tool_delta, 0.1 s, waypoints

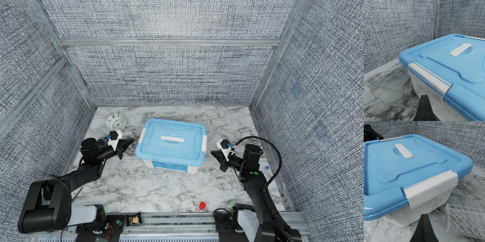R 149 709 396, -74 31 59, 63 3 77, 0. L -248 697 458, 77 12 63, 63 4 -78, 0. Camera 877, 0 77 64, 100 0 0

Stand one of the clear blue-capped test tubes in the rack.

R504503494502502495500 L493501494498498499500
